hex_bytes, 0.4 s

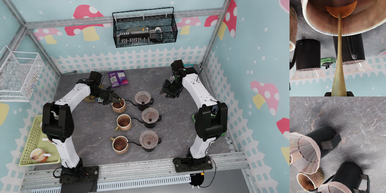R 99 753 508, -42 89 15, 85 45 -29, 39. L -169 794 499, 75 66 5, 4 -13 99, 16. Camera 933, -2 84 55, 100 2 0

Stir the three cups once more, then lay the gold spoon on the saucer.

80080080080080080093D83E8F57E481180180FFFF
